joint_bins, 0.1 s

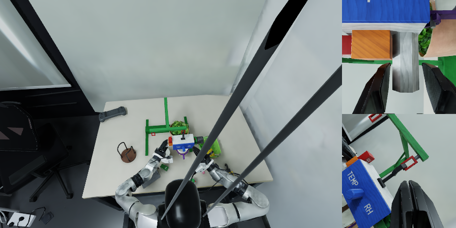R joints -22 -89 26 -39 22 -6 -25, 295 -93 281, 76 61 24, 16 -53 83, 0. L joints -52 54 -58 -9 22 18 10, 394 48 170, 85 -52 1, -1 -3 -100, 38. Camera -59 41 1023, 62 -3 -78, -6 -100 -1

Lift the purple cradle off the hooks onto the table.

128 128 128 128 128 128 128 0 128 128 128 127 128 130 127 0
